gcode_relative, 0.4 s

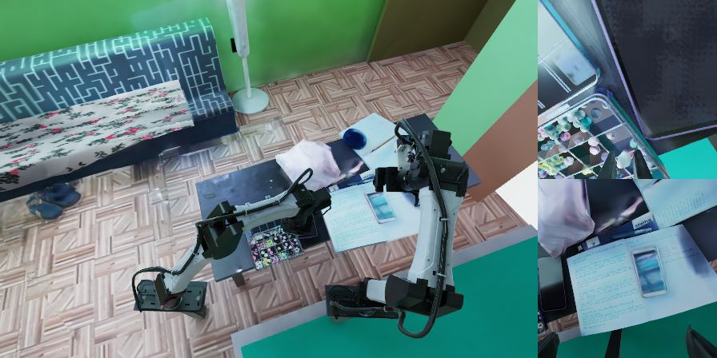R 277 -349 310, 47 1 -88, 2 -100 0, 92. L 225 -90 43, -1 1 -100, -17 -99 -1, 12. Camera -142 -20 993, 52 2 -85, 3 -100 -1

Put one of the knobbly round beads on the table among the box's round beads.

T2 G91 G1 X2.1 Y-3.6 Z12.1 A-1.7 B-0.9 C0.1 S20.6
